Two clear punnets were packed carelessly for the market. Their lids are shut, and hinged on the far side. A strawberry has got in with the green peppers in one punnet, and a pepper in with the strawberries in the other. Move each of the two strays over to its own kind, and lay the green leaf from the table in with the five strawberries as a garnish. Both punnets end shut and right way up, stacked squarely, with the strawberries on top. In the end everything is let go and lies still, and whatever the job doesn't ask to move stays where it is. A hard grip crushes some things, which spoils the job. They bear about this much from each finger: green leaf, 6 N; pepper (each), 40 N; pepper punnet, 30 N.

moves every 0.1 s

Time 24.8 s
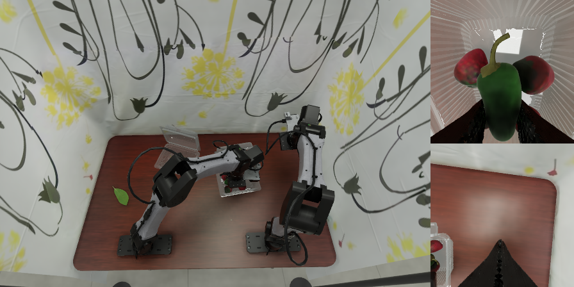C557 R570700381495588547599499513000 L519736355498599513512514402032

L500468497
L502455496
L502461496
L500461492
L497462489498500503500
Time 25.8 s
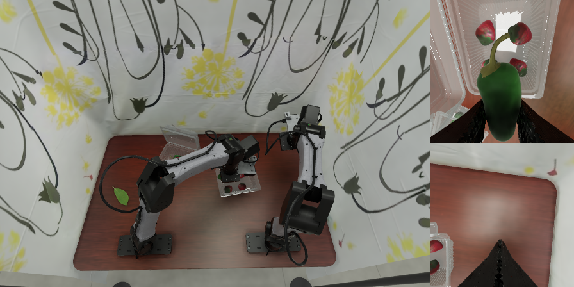C557 R570700381495588547599499513000 L510715351498599513512513402032

R488502491500500500514 L469501499
R477504482500500500509 L470502500
R466505472 L463503497
R472503474 L472500499
R475501475502504501508 L474500501
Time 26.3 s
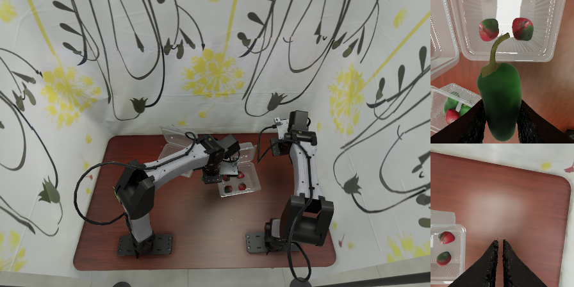C557 R560701375494588547598498517010 L495714350497599512513513402032

R475505474501505501508 L472502500
R468509469500505501505 L464504499
R476506476500505501500 L472502500
R477506477500506501510 L473501502
R475508476500507501509 L470502502
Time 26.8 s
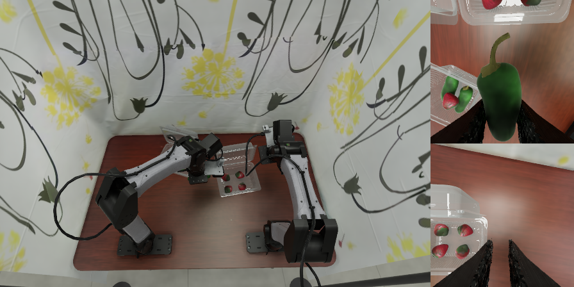C557 R548702367493587548598498519022 L482714349498599513513513402032

R467511471499506500505 L462503501
R477508477500507501500 L471502502
R479509480499509500508 L473501505500503501500
R477511481499509500508 L471503508499504501500
R468512479499507500505 L463504509499503501500
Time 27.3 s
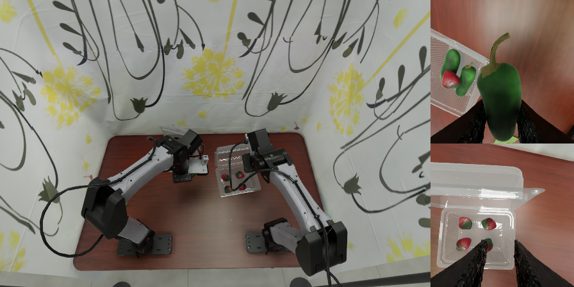C557 R532703360491587548598498521032 L467713351498599513515514402032

R479511483499508500500 L471503508499503501500
R481511487499510500508 L474502511499504500500
R478512490499510499508 L474503515499505500500
R468514489499508499500 L467503519499504500500
R476510493500508499500 L475503516499504500500
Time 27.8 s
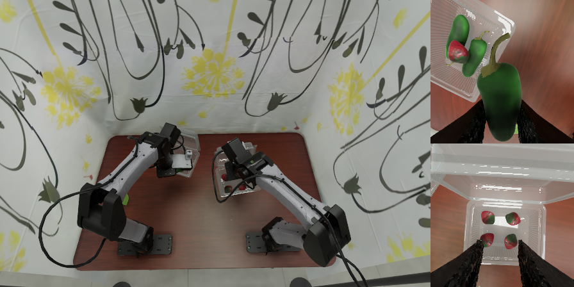C557 R518707354493589545598497522040 L453713356497599513516514402032

R476504498502510501508 L477503518499505500500
R472500502504510502508 L476503522499505500500
R462499501504508502500 L471502528499504500500
R470499502504507502500 L478502527500504500500
R470499506505508502506 L479501528500505499500
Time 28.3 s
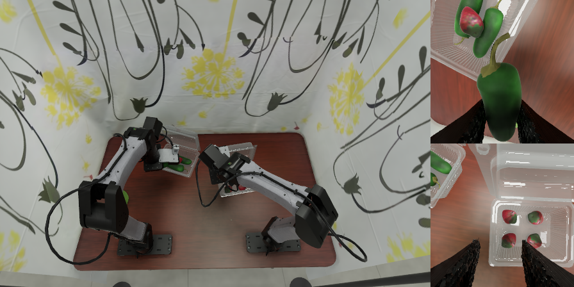C557 R505710352495590544598496519049 L441713362497599513515513402032

R468499509505508503506 L477501529500505499500
R459500510505506503500 L470501532500503499500
R468500509504506503500 L477502526499503500500
R468499511505506503500 L477503526499504499500
R467499514505506502500 L476503528499504499500
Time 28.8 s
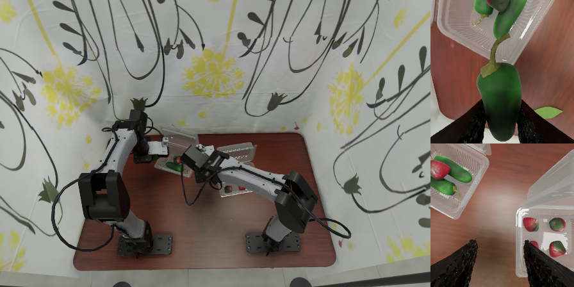C557 R491711354496589545598496517053 L430712370497599514514514402032

R460500516504505502500 L468503531499503499500
R469501513504504502500 L475504525499503499500
R470501514504504502500 L476505523498504499500
R469501516504504501500 L475505524498504499500
R463502519503504501500 L470505527497503499500
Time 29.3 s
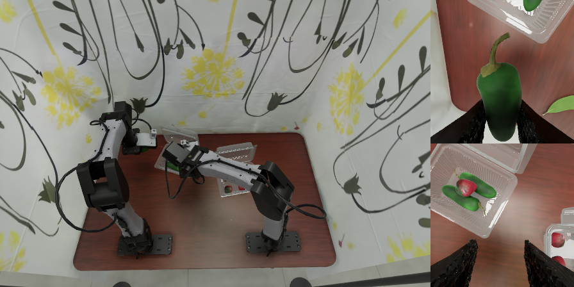C557 R476712360494588546599498516053 L417711380497599517514517402032

R472504514503504500500 L475507520496502499500
R479504511502504499500 L479508514495503498500
R484503508502503499500 L484509509495503498500
R484502508502503498500 L484509509495502498500
R489504506501503497500 L486509507495502498500
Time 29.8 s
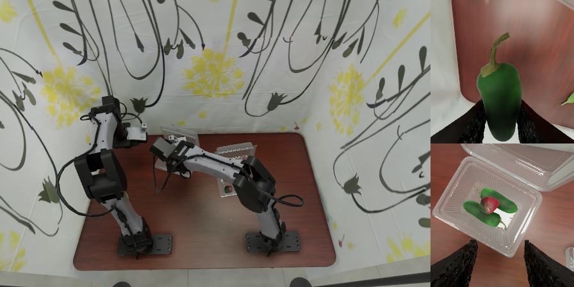C557 R465713366492588548599500516053 L407710386496598518513518402032

R492505504501503497500 L489510506495502497500
R496506502501503497500 L492510505495502497500
R498505501501503497500 L493511504495501497500
R498505502501503497500 L494511504495501497500
R497504502501503497500 L494511504495501497500
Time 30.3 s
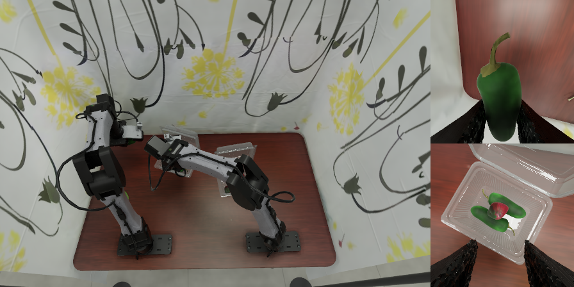C557 R461714367492588548599500516053 L403710388496598518512518402032

R497505502501503496500 L494511504495501497500
R500505501501503496500 L496511503495501498500
R503505499501503496500 L498511502495501498500
R506505498501504496500 L500511501494500497500
R505504499501504497500 L501511501495500497500
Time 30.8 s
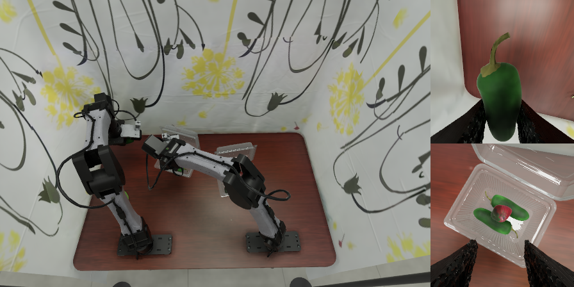C557 R459714368493588548599499516053 L402710389496598518511518402032

R505504499501503497500 L501512501495500497500
R505504499501503497500 L501512500495500498500
R504504499501502497500 L501511500495500498500
R503504499 L501506500497500499500
R502502500
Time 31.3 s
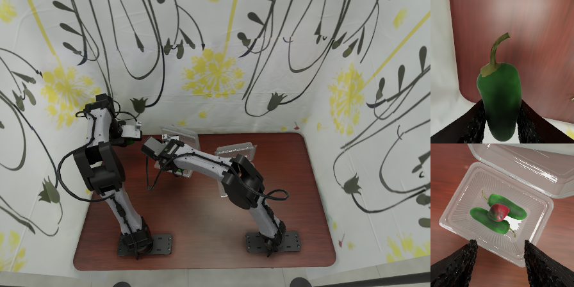C557 R460715368496587549599497514053 L402713389498599513512513402032

hold
hold
hold
hold
R497513507
R494525514499498500500
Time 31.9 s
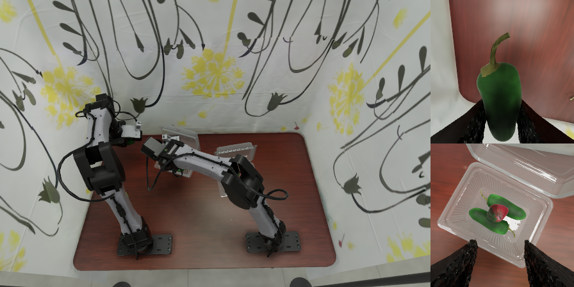C557 R460716368497587549599496513053 L402713389498599513512513402032

R492536521
R489539525500496501500
R492532524500497503500
R493524519500497504500
R493519514500497504500
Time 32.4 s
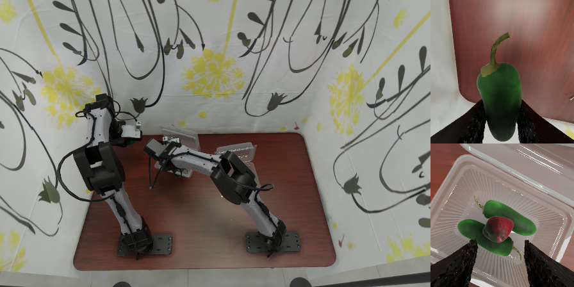C557 R458728375499587549599494513053 L402713389498599513512513402032

R493519512500496503500
R495517509499497503500
R498514507498497502500
R499509505498497502495
R498507504498497502495
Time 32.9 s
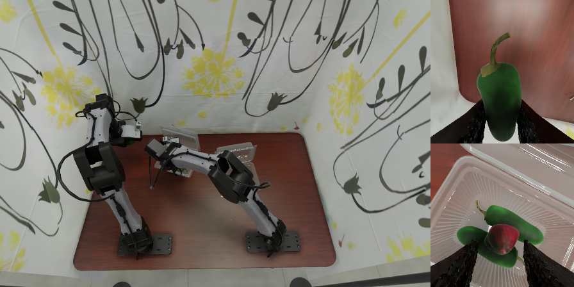C557 R457731377497587549599495514050 L402713389498599513512513402032

R498507503498497502492
R498507503498498502492
R500507502499498501492
R500506501499499501492
R500503500499499500492
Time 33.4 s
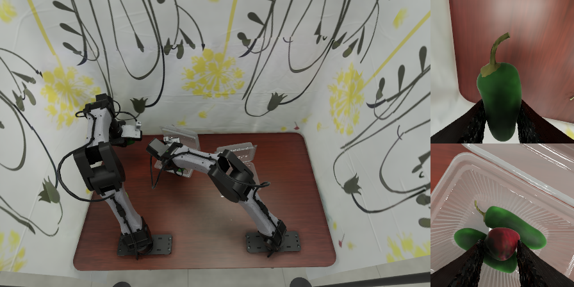C557 R457732377495588548599496516036 L402713389498599513512513402032

R498500500500499501492
R499499500500500501492
R499499500500500500492
R500499500500500500495
R500499500500500500495
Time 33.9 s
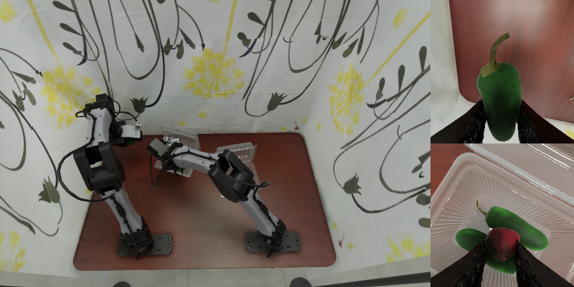C557 R457733377495588548599497517032 L402713389498599513512513402032

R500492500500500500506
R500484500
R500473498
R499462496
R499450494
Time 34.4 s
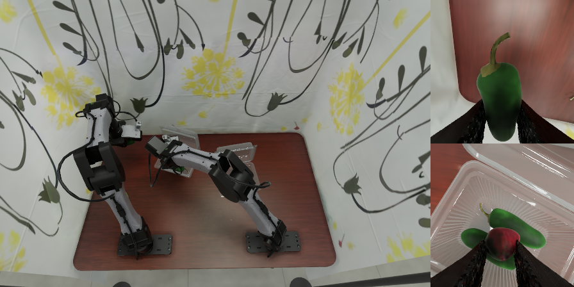C557 R456729378494588548599497517031 L402713389498599513512513402032

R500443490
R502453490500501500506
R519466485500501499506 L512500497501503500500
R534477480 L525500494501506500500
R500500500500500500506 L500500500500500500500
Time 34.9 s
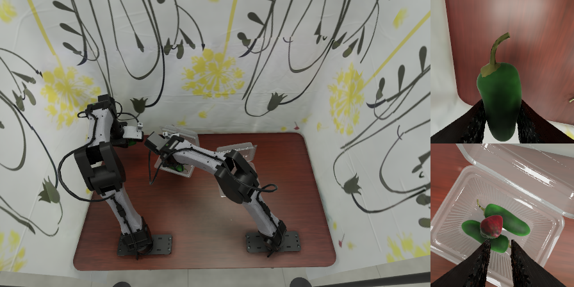C557 R460722375497589546598494517024 L405714389499599512509512401032

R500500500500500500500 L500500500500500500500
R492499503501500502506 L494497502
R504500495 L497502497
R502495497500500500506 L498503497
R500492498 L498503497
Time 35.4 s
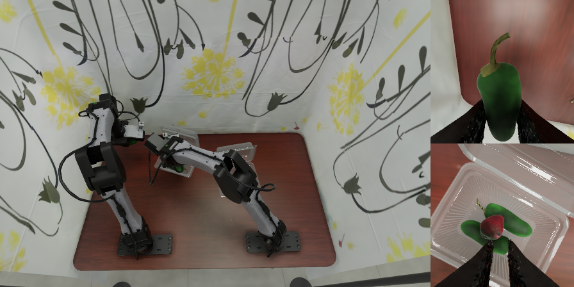C557 R459724376497589545598495517018 L405713390498599513509513401032

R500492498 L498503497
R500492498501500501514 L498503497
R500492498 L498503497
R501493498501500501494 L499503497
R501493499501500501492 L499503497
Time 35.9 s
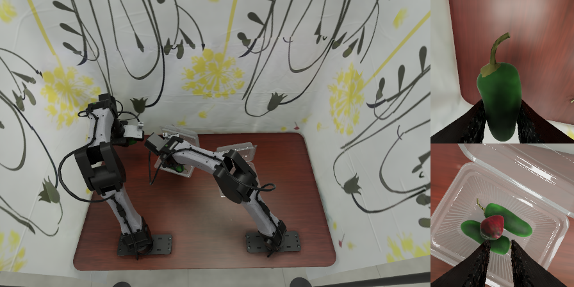C557 R459724375497589545598495517023 L404713390498599513510513401032

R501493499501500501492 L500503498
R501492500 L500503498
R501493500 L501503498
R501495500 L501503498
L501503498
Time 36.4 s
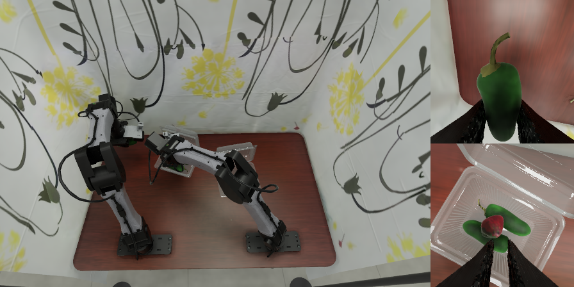C557 R459722375496589546598496517018 L404714389498599513510513401032

hold
hold
hold
hold
R497506500501508500534
R493512499501516501534
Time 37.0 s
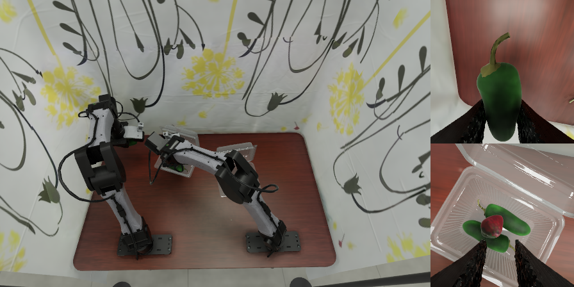C557 R459722375496588546599497514042 L404714389499599512510512401032

R490517499502523501520
R487524499502527500500
R494533500501522498500
R502535503500516496500
R507533507500511496500
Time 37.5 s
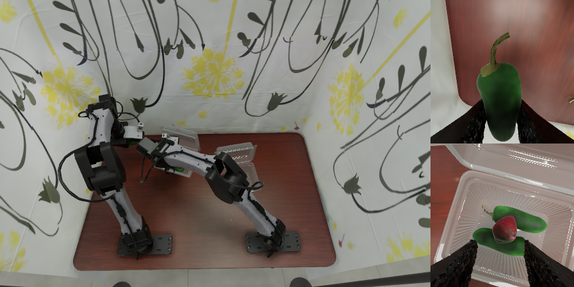C557 R454726375503587549600501493053 L404714389499599512510512401032

R506531511501507496500
R504526509501505496500
R504523507500503496500
R503520507500503497495
R503519507500503497495
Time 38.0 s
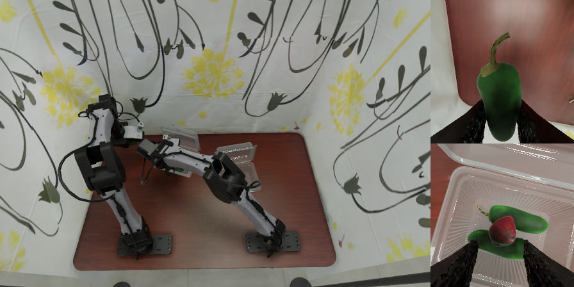C557 R454729376505587548600500491051 L404714389499599512510512401032

R503519507500503497492
R503519507500503497492
R502516506501503498492
R500507505501502499492
R498499503501501501492
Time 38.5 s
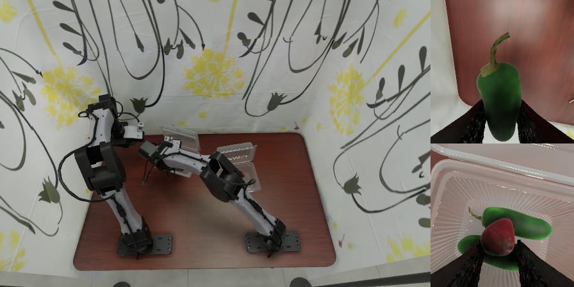C557 R456734377509587548599497488036 L404714389499599512510512401032

R499498501501500500492
R500499500500500500492
R500499500500500500492
R499499500500500500492
R500499500500500500492
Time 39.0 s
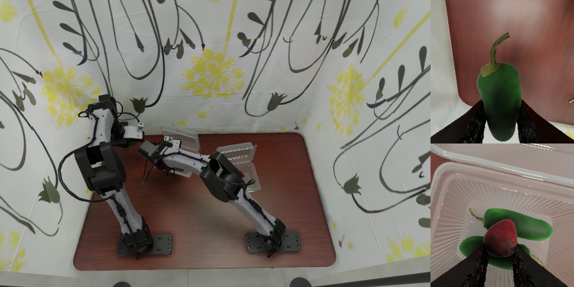C557 R455734377508587549599497488026 L404714389499599512510512401032

R500500499500500500495
R501500499500500500495
R501492499500500499506
R501485499
R500472497
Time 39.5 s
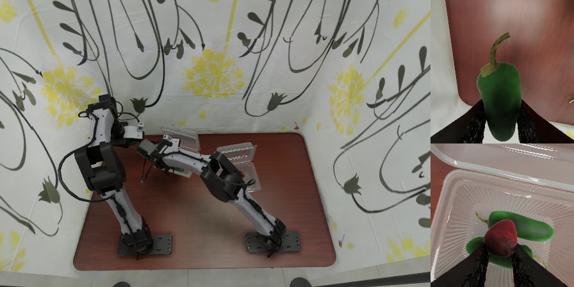C557 R454731378507586550599499488026 L404714389499599512510512401032

R502465494
R504460489
R505457486498499497500
R508468486497499496500
R522481479497502496500 L514500496501503500500
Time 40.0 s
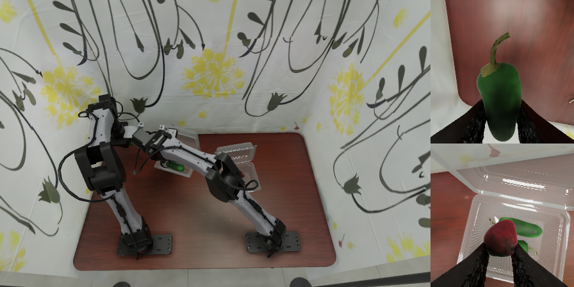C557 R453717379505586551599502486026 L404714389499599512510512401032

R535491473497504495500 L529500493502507500500
R540489470497506497500 L536498491503509500500
R537474471501505502500 L541485495507510501500
R534466472503504505500 L539478498510510502500
R533468472503503505500 L538479497510509501500
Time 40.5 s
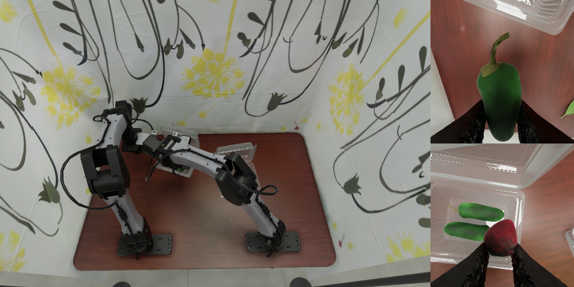C557 R469716369515588546598494479026 L419718383501600509498509400032

R531472473503502505500 L539484495509509501500
R532477473502501504500 L539486495509509500500
R533479473502501503500 L539486495509509500500
R535481474502501504500 L539485496509509499500
R537483475502502504500 L540485496510509499500
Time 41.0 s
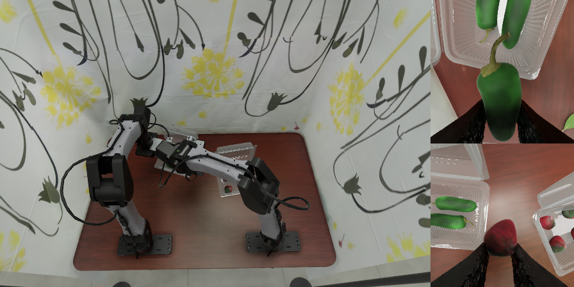C557 R483711360515587546597496476026 L435718379503599512483513402032

R538486477502502504500 L539486496509508499500
R539491481502502503500 L540486495509509498500
R542496484502502503500 L541486496509508498500
R542499486502501503500 L539486495509508498500
R543503491502502503500 L527486499508505498500
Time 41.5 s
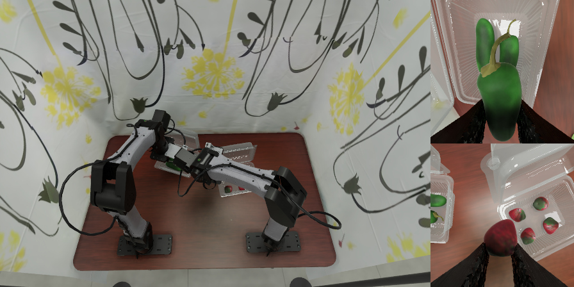C557 R499710353516587546596497472026 L451719374506599515470516406032

R541505494502501503500 L513486502507502498500
R538508496 L503486505507499498500
R526505497 L500486504506499498500
R520504497501497502500 L500486504506499499500
R516504497501497502500 L500486504506499499500
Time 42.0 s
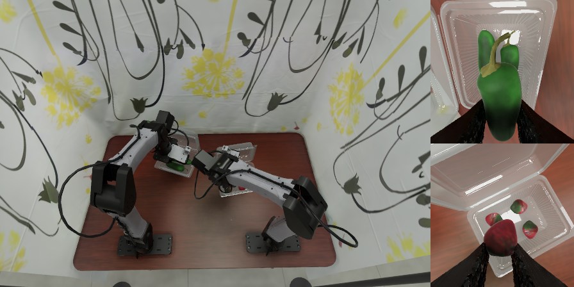C557 R512713352517587547595498468026 L453718374506598517469518407032

R518506496500498502500 L500488503505499499500
R516505496500497502500 L500492502503500499500
R512503496500497502500 L500498501
R509503496500496502500
R508503495499496502500
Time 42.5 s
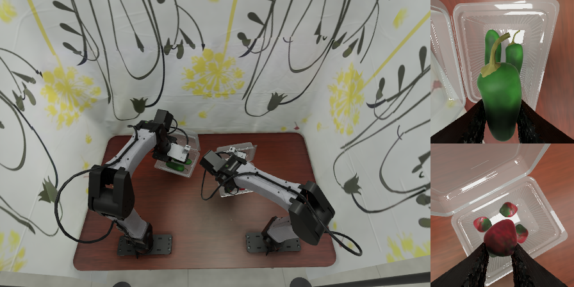C557 R518715352519586547594498467026 L453715375507598521470522407032

R509503495499497503500
R508503495499497503500
R507503494499496503500
R503503494499496503500
R501502494499496503500
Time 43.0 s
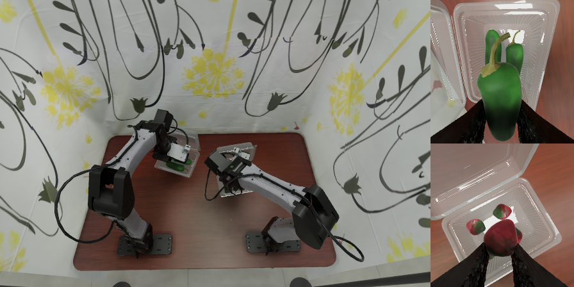C557 R521716352519586547594498466026 L453715375507598521470522407032

R499501494499496503500
R500501494499496503500
R500501494499496502500
R500502494498496502500
R499501495499497502500
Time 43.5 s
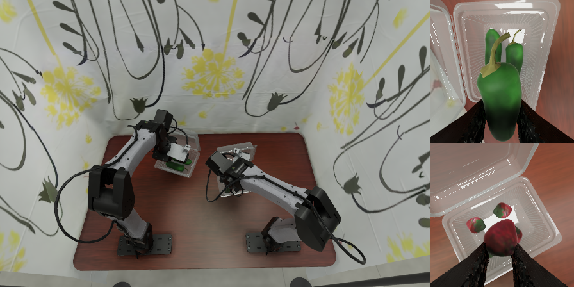C557 R521716352517587547595499468026 L453715375507598521470522407032

R499501497
R499501498
hold
hold
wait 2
R498514504 L503513505
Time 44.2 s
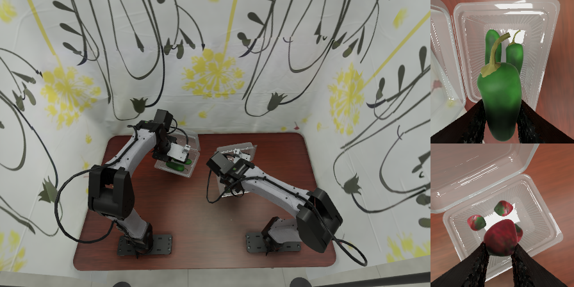C557 R521717351515587547595500469026 L453715375507597521470522407032

R496527508 L505525509
R494538512 L507536511500500500500
R492543515499500500500 L508542512
R492534514 L507534510
R492524512 L506524509
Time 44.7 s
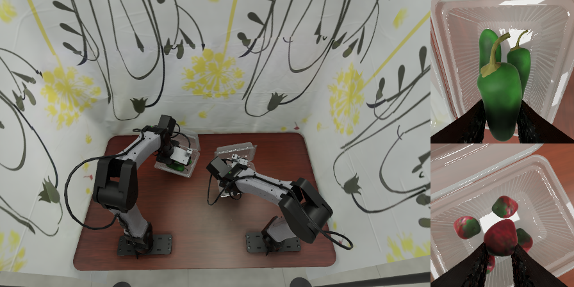C557 R521730353516588545595498470026 L454727378507598520470521407032

R493517509502500503500 L505519506
R495518506 L504519504
R498514504 L503516502
R498510503 L503512500
R498505503500501500519 L503507500500500501515
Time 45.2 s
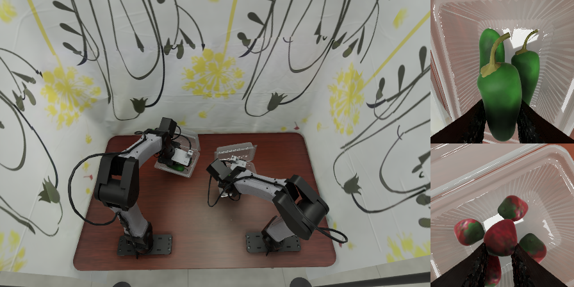C557 R519734354514587547595501470030 L455731379508597522470524408034

R500504502499501499519 L502506499500500501515
R501505501499501499512 L502507498499499501509
R501504501 L502506497
R501503501 L502505497
R501502501 L501505498
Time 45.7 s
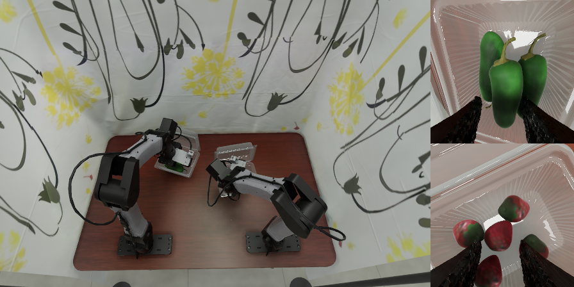C557 R519735355514587547595501470045 L455731379508597523470524408046

R499492497 L499495496
R498484492 L497485495
R498469491 L497470494
R499455492 L496455494
R501443494 L497439495
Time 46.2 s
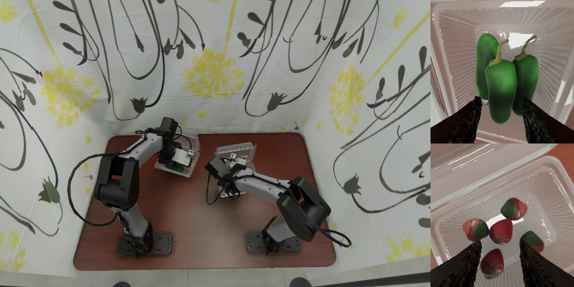C557 R518728355513587547595502470045 L455728378508598521470522407046

R506441493 L497430495
R509460490499501497500 L500445490505500500495
R510478489498501496500 L503464486506500499495
R511492489497501496500 L505479483506500499492
R508493493499501497500 L502487487504499499492
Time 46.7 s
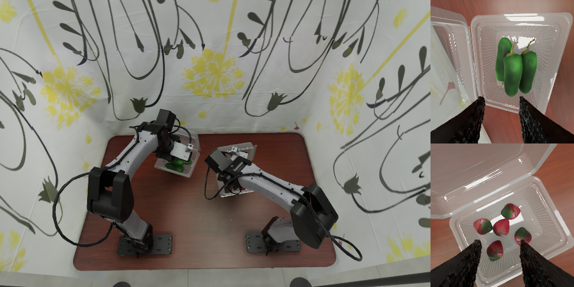C557 R519718354513588546595502469045 L457713376510596527470529409037

R504492495 L502489492505499499492
R503491497 L502487495507499499492
R502491498 L504485496510499498492
R501491500 L506482499512499498492
R500494500 L505482502511499498492
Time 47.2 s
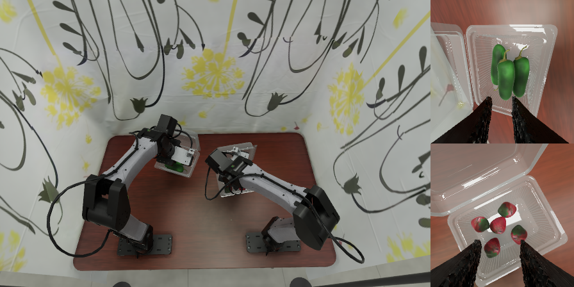C557 R520716352514588546595501469045 L459713372512594531470533410022

R500497501 L502484504509498498492
L500486505507498499492
L498487504506498499492
L498487504506499500494
L498487503505499500495
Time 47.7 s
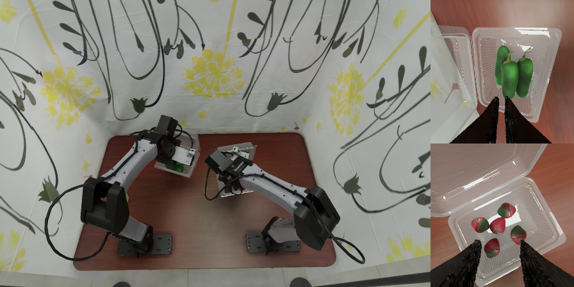C557 R520715352515587547595501469045 L460711373512593534471536411008

L499489503505499500495
L499493502503500500495
L500497502
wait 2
L500500500500500500506
L503487508500500500490
L505475515
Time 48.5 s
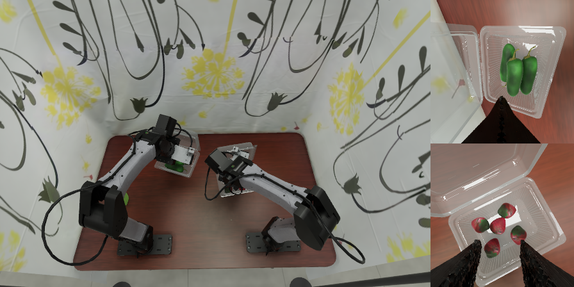C557 R520715353515587547595501469045 L460707375513591538472540413000

L508463522
L506474516
L504480510494500501500
L503482508492500502500
L505474514492500502500
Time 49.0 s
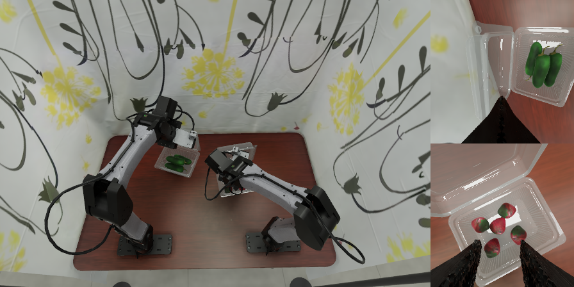C557 R520715353515587547595501469045 L463692385514589543472545415000

L504481509494500502500
L505491513493500502500
L507501518491500502500
L510501527492500502500
L511505532493500502500
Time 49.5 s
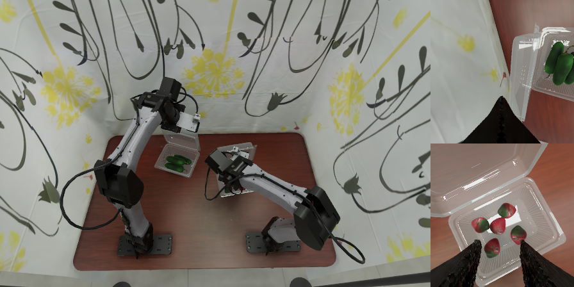C557 R520715353515587547595501469045 L467684396514589543472545415000

L511508531493500502500
L511511531493500502500
L508527523493500502500
L506541515493500502500
L503539506493500502500
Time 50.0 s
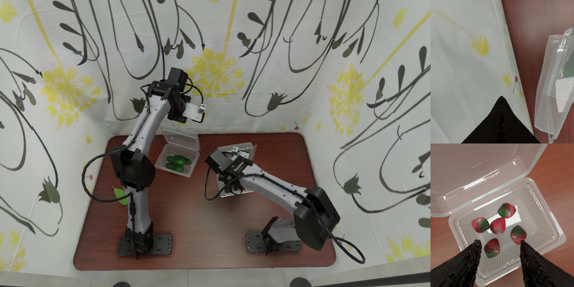C557 R520715353515587547595501469045 L470688407513591540472542414000

R501501498499492499500 L503540506495500501500
R502501497499484499500 L503541505
R503502495499477498500 L498536491
R504503493499474499500 L494521480
R503505493498472499500 L491498471504500498500
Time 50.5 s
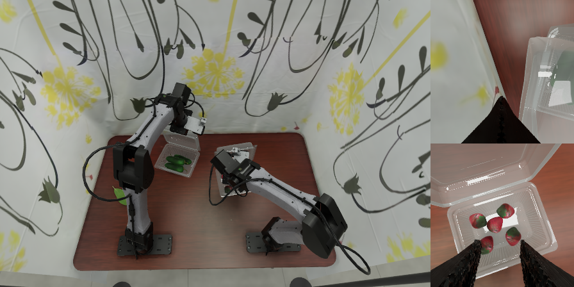C557 R522714351509587549599497487045 L469705401510594531471533410000

R500506493498472499500 L490482468507500497500
R497506495499477500500 L492482477507500498500
R496506495499477500500 L492493475504500498500
R496506495499476501500 L491506471
R497506495499480501500 L491510473
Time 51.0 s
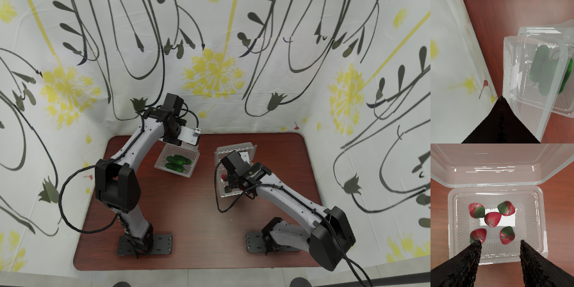C557 R524715350499588548599494512045 L465702388512593536471538412000

R496505495499478502500 L491510474
R495505495499476502500 L491511475
R496505495499479502500 L492513477
R494505495500477502500 L492517479
R493505494500475502500 L493522482
